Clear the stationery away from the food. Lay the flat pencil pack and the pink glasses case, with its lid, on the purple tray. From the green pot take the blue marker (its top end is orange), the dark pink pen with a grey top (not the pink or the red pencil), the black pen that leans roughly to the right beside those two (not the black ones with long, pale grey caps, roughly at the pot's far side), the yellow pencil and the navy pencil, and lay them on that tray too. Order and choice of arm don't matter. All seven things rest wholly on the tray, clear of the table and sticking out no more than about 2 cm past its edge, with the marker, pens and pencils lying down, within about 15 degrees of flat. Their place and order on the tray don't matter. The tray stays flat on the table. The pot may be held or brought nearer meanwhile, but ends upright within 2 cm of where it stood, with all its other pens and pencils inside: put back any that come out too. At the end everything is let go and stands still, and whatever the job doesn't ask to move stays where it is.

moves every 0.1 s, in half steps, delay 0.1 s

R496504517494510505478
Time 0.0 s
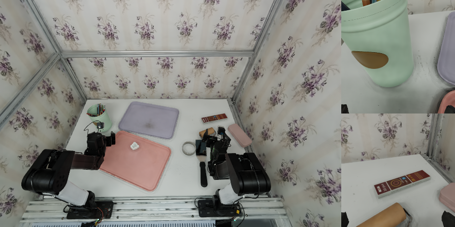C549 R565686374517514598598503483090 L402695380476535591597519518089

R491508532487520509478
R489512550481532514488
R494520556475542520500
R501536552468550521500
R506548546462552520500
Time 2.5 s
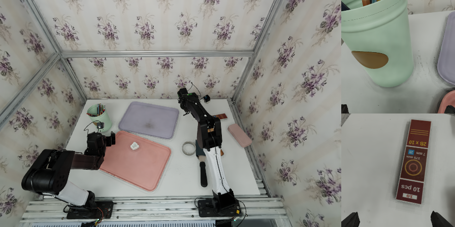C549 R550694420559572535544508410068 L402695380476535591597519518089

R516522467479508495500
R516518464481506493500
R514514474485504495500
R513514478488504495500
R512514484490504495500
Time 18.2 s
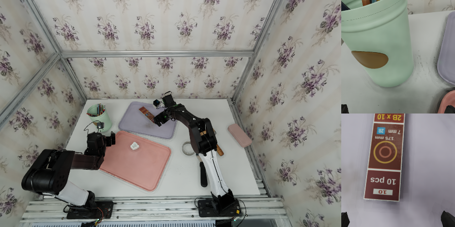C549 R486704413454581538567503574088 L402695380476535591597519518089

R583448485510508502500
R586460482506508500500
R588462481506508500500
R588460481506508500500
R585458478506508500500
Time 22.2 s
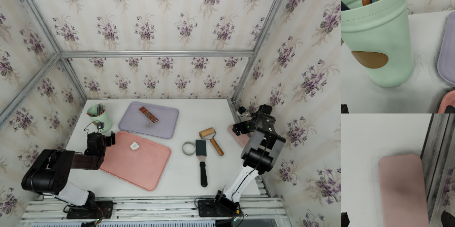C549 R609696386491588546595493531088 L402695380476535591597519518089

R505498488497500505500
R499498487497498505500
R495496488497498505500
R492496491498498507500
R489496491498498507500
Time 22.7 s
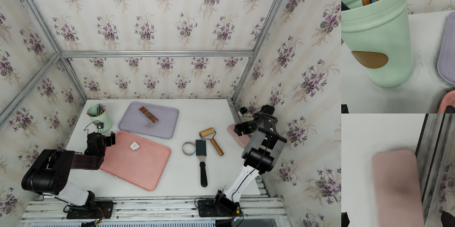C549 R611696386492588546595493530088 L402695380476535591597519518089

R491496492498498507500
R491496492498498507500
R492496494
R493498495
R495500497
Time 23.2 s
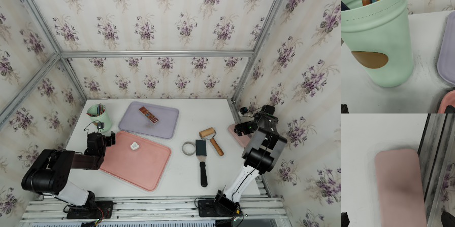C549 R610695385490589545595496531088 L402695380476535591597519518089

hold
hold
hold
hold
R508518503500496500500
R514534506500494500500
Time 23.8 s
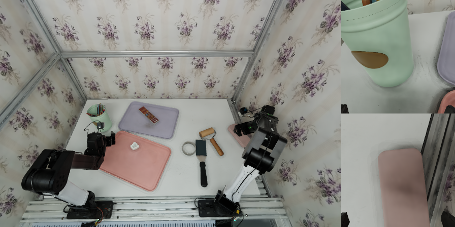C549 R610696385488589545595497532088 L402695380476535591597519518089

R519562510500492500500
R520578514500490500500
R515576516503492500500
R508570515504494499500
R503554513
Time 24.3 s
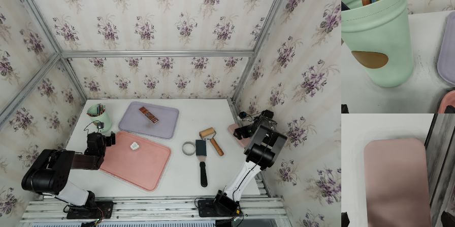C549 R613707386485589543594499535088 L402695380476535591597519518089

R499546508
R497534505
R496524501
R494516500
R495514497
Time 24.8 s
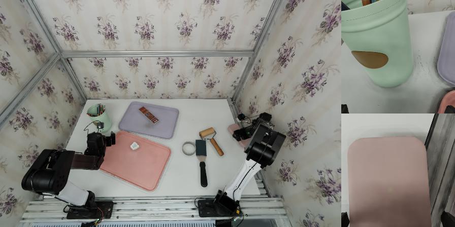C549 R614713388486588545593497536088 L402695380476535591597519518089

R492516497497500503493
R493516495497500503493
R493514495497500503486
R495512494499500501486
R497506497499500501486
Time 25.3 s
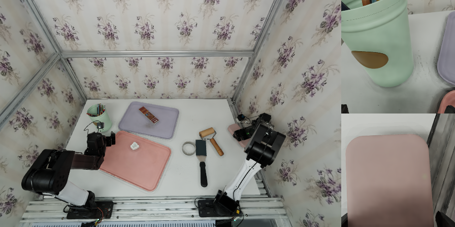C549 R614714387485588544593497536077 L402695380476535591597519518089

R499502499500500500486
R500502497499502499493
R499502499499500499493
R500484497499502499493
R500464497
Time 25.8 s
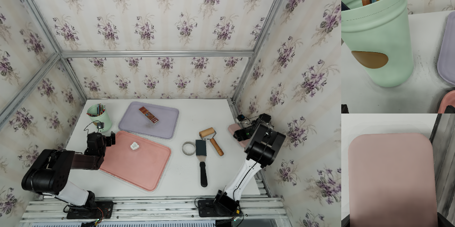C549 R613714387485588544593498536070 L402695380476535591597519518089

R500440497
R501414499
R504402502
R507394507506500495490
R507412507506500495490
R504434504506500495490
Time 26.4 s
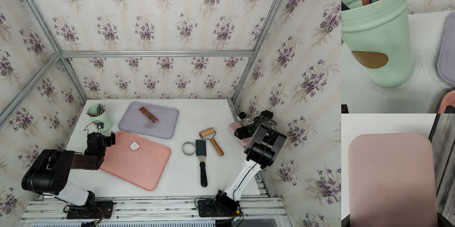C549 R613707387483589542593501536070 L402695380476535591597519518089

R503450503504500496490
R504454504506502495490
R505452506506502495490
R507452507507500493490
R508454509507500493490
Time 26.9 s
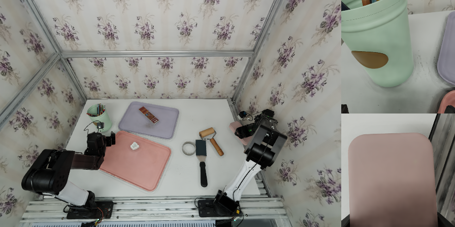C549 R613705386482589541593502536070 L402695380476535591597519518089

R508466509506500495490
R504484504
hold
R497508497
R499508499
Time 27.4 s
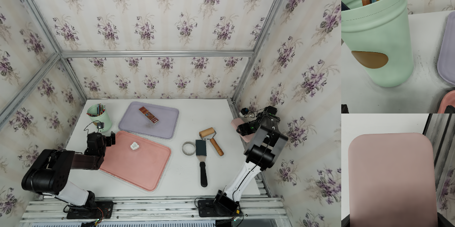C549 R614699387485588545593498536070 L402695380476535591597519518089

R499506499
R500506500
R500506500
R500506500
R500506500
R500506500
R500506500
R474500504500502500490
R451494508500504500490
R426486513500508500490
R415470516501510499490
R418458519506514498490
R452464516506514498490
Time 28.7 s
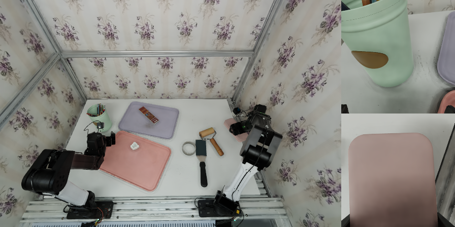C549 R601699389484590542593499536070 L402695380476535591597519518089

R452472513504516499490
R448476514503516500490
R433474512503516500490
R443472511504512499490
R444470512506514500490
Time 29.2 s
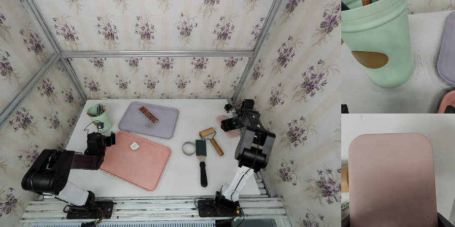C549 R587695391486590542595499533070 L402695380476535591597519518089

R445470514506516500490
R433470514504518499490
R445476514504514499490
R444474512506514500490
R447474512506518500490
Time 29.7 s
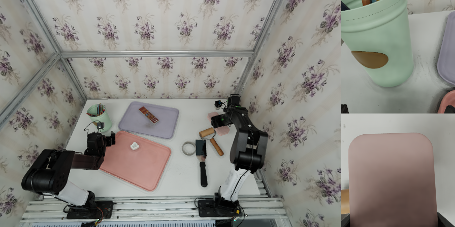C549 R573692394488590543596499529070 L402695380476535591597519518089

R434468516506520498490
R447470515507516499490
R444470518507516499490
R446468521508520501490
R435466526510522499490
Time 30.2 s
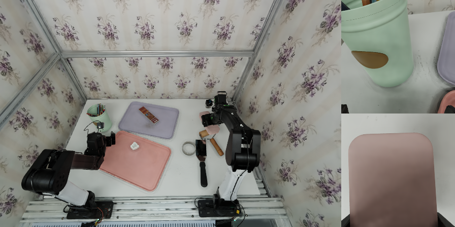C549 R560691395489590542597500526070 L402695380476535591597519518089

R446470524508518501490
R445480522507520499490
R448492522506524500490
R436500525503528500490
R448508520501522499490
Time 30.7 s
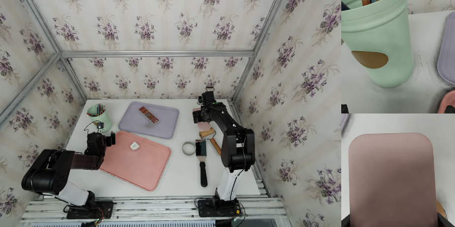C549 R548686398493589546598498518070 L402695380476535591597519518089

R445512522501524501490
R449516521501528499490
R436516527503530500490
R450514523503524500490
R447514518503524500490
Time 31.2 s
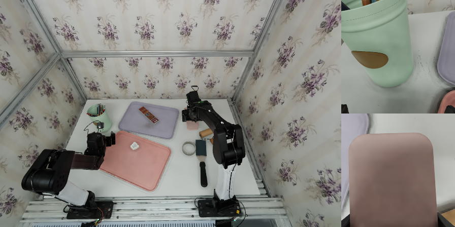C549 R531689401497589545600499508070 L402695380476535591597519518089

R449514521503528497490
R436516527503530497490
R449516521503524497490
R448520514501524499490
R452520516501528499490
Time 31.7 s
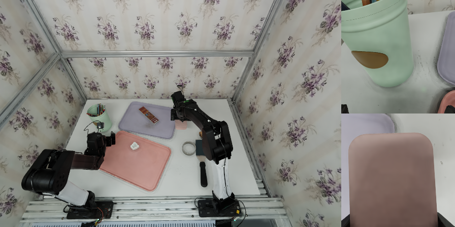C549 R516691403500589546600500499070 L402695380476535591597519518089

R439520525503532497490
R455518519503526497490
R451524511502524496490
R453526510499526496490
R441526521502530496490
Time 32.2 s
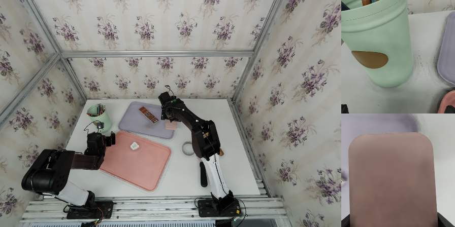C549 R503694405504589545599501489070 L402695380476535591597519518089

R462526512500524494490
R477552499499520493490
R496572496498518491490
R502562506501516492490
R508574509502512493490
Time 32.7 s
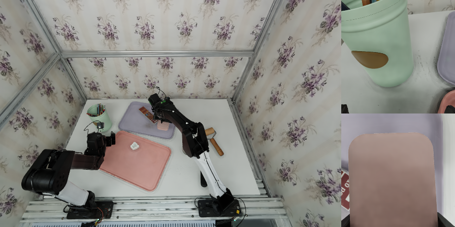C549 R492699407508589544598502479070 L402695380476535591597519518089

R511578512503510495490
R509568513506508495490
R508558515507506496490
R508540515507506496490
R508530512507506496490
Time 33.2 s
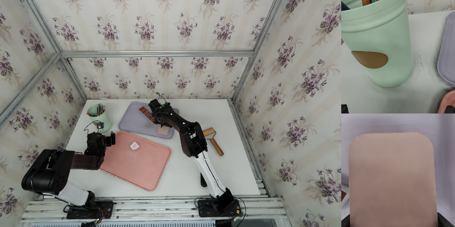C549 R493710407510590543597500476070 L402695380476535591597519518089

R508520512507506496490
R509520510506506495490
R512518508503506495515
R512516508503506495515
R510518505503504495512
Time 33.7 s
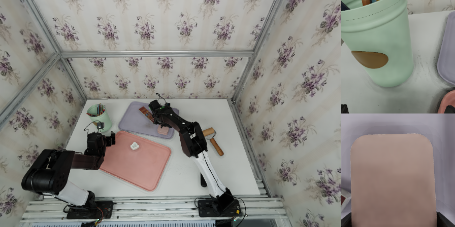C549 R492711408510589544597501475078 L402695380476535591597519518089

R508518503
R507514499
R504508499
R500480494
R499456493
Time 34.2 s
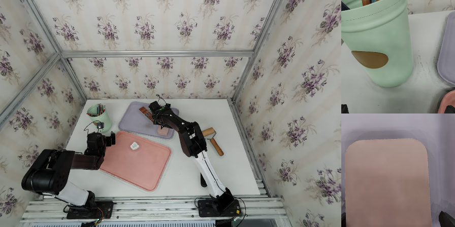C549 R494713409513588545597499474084 L402695380476535591597519518089

R497424487
R492392485
R490384485
R493390483
R497418481
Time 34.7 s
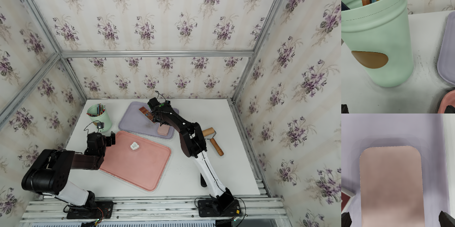C549 R493705408513588545596499474084 L402695380476535591597519518089

R501438483
R502452487
R499456490
R496454493
R496454496504498504500
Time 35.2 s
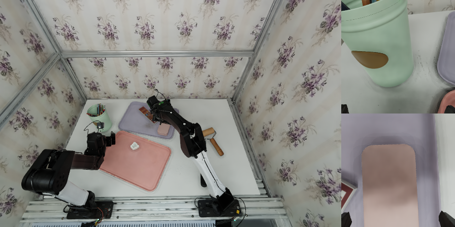C549 R493701406515589543596497474084 L402695380476535591597519518089

R495454497504498504500
R494456500505500506500
R493468501504500504500
R497486500
R499504499
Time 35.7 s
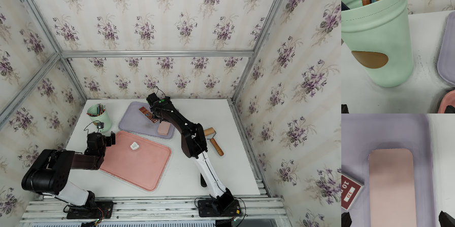C549 R493694406513588546596500474084 L402695380476535591597519518089

R500514497
R500514500
R500514500
R499514501
R499514501
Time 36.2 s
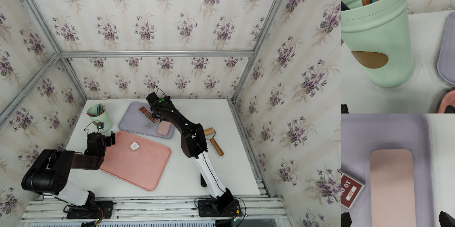C549 R493694406513588545596500474084 L402695380476535591597519518089

R499514501
R499514501
R499514501
R520506493500494500500 L501482507505504503460
R541498485501488499500 L499464514511506506460
R564478475503480500500 L501442523519510510460
R570432489514476506500 L500422530526514511462
R568406501523474511500 L499408535532514512471
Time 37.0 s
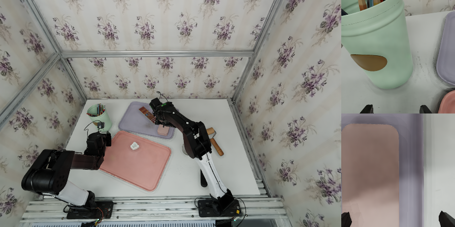C549 R499701399514591539597494479084 L402694381478533592596521516032

R568408501523472511500 L501402537533516513489
R566426493519468507500 L503402537532516512500
R566442487514466504500 L504404534532516512500
R570446483513466502500 L503414527528514510500
R570444483514466504500 L503426521525512510500
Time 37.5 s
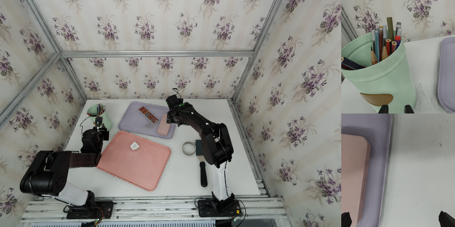C549 R516690396505589546600499491084 L401682387484519597596525511013

R571442480514466504500 L503436519521510508500
R569442479515466502500 L502446514518508505500
R569444476515464502500 L501454510515504505500
R567448473514464501500 L501464507513502502500
R542460481511470501500 L500468506510502502500
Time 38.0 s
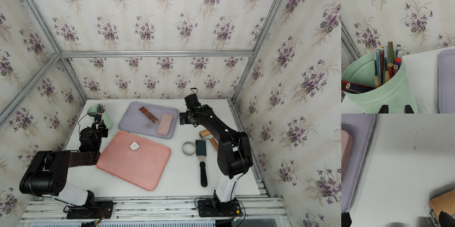C549 R532682391496587549600501506084 L402677389487512598596528509013

R536464484511472501500 L500470506510502502500
R532470482508474501500 L500470506510502502500
R535472477508474501500 L498472504508500501500
R538468480508478501500 L497478503507500502500
R530472479508480501500 L499488501
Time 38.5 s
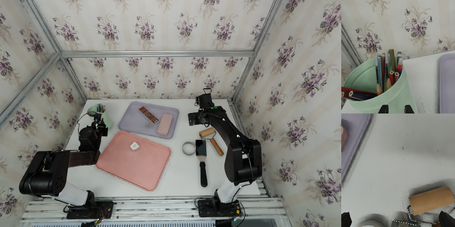C549 R541678389491586551599501517084 L402674389488510599596528509013

R515480481506482500500
R511486479504484502500
R510486481504486502500 L500504500
R514484480504488502500 L500504500
R515482481506488500500 L500504500
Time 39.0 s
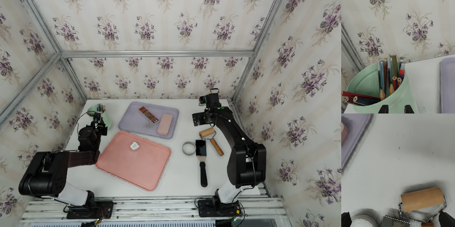C549 R546676387487585552597501524084 L402672390488507599595528510013

R515482481506488500500 L500504500
R512486481506490500500 L500504500
R508488482503490500500 L500504500
R502490485503492500500 L500504500
R499490487504494502500 L500504500
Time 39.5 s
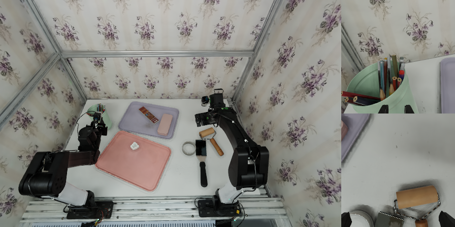C549 R549675386486584552597500526084 L402672390488507599595528510013

R501488489504494502500 L500504500
R501488489504494502500 L500504500
R501488489506496500500 L500504500
R499490490
R499492496
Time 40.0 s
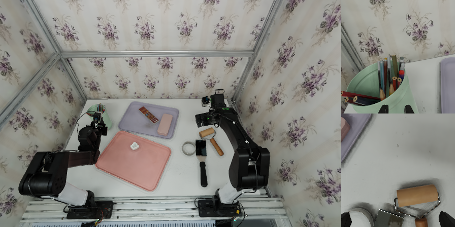C549 R549674385485584552596500528084 L402672390488507599595528510013

R499496501 L500504500
R498500504 L500504500
R498500504
R500500503
hold
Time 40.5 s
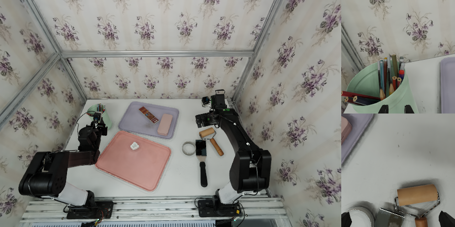C549 R549673384484583553596500529084 L402672390488507599595528509013

hold
hold
hold
L493510517
L487516530501500504500
L487514530
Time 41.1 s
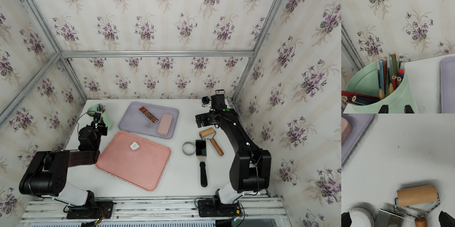C549 R549673385484583553596500529084 L401674391488508599595529509013

L490502528507500505500
L496486525510502502500
L497482527510502502500
L496484522507502502500
L496488520507502502500
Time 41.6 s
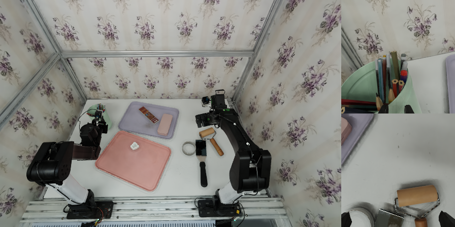C549 R549673385484583553596500529084 L399677396488509599595530509013

L497490518
L497494518
L496492517
L496492514
L497494508
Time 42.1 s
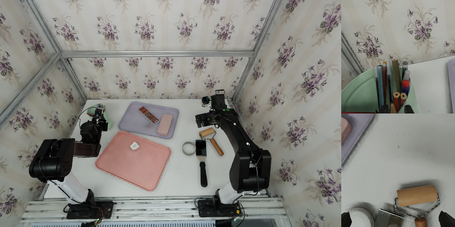C549 R549673385484583553596500529084 L399676399488508599595530509013

L498496504
L500496503
L500496503
L500496503
L499496501
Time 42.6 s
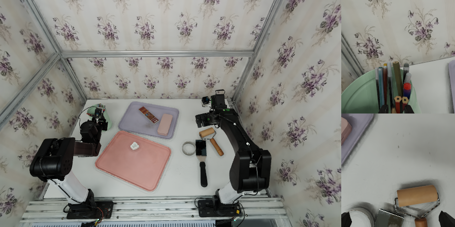C549 R549673385484583553596500529084 L399676400488507599595530509013

L500496500
hold
hold
hold
hold
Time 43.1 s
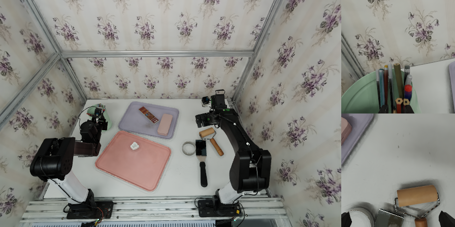C549 R549673385484583553596500529084 L398675401488506599595530509013

hold
L500500500500500500488
L500500500500500500488
hold
hold
hold
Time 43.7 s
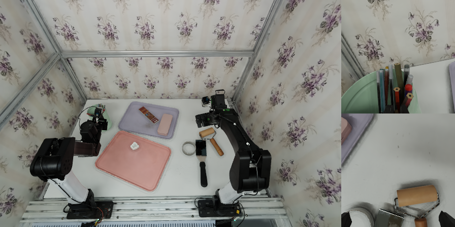C549 R549673385484583553596500529084 L398675401488506599595530509005

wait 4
L503484500499498499496
L506468500499498496496
L508452501499498493496
L507438499502498493496
L511432498499498493496
L514436498498498494496
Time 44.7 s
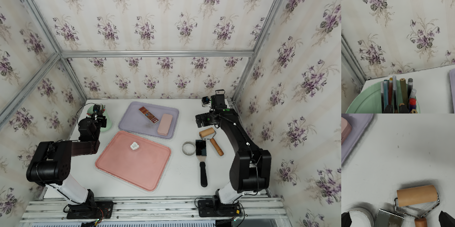C549 R549673385484583553596500529084 L399668401488505599595529510005

L517434498495498494496
L517430498495498494496
L519424497493498495496
L520418496493498495496
L522412494493498495496
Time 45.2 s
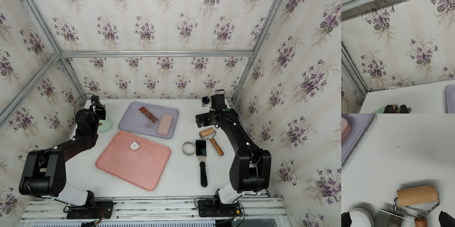C549 R549673385484583553596500529084 L402652403489503599596528510005

L522408494490496495496
L522406494490496495496
L520406493489496497496
L515428490489496497496
L511448488489496497496
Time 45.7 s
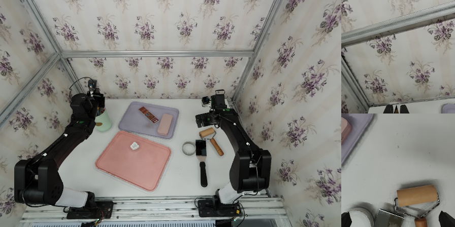C549 R549673385484583553596500529084 L407629405490501599596527510005

L505482488489496497496
L502498487489496497496
L499504487492498497496
L501498489495498497496
L501492489
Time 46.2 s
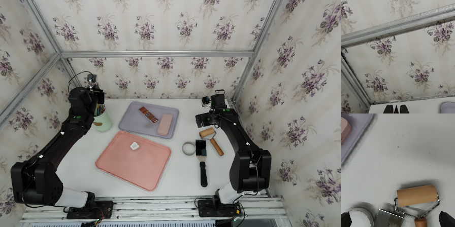C549 R549673385484583553596500529084 L408626405489506599596527509005

L501486489
L501486489
L501486492
L500490494
hold
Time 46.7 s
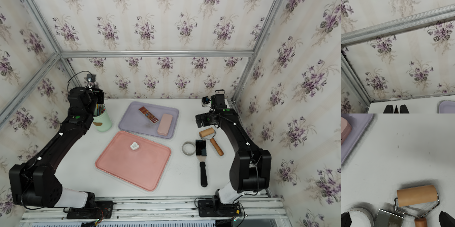C549 R549673385484583553596500529084 L408625403488507599596526510005

hold
hold
L526494499495506507506
L550488499489512512500
L575492497483520520500
L582504496476526527500
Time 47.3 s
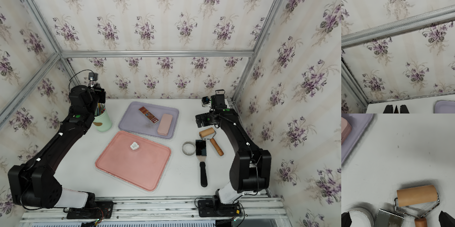C549 R549673385484583553596500529084 L413622403492508599596528506005

L572544497467528532500
L564576500461530537500
L558604505458532540500
L558618508456536541500
L556618506458538540500
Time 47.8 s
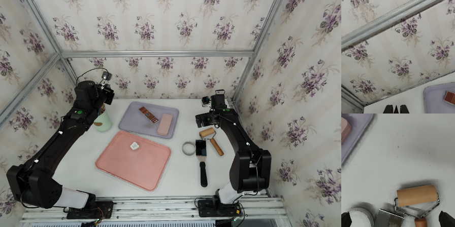C549 R549673385484583553596500529084 L426625401505522597589543486005

L555610502461540537500
L555606499462540536500
L554604498464540535500
L554608498462542536500
L553610496462542536500
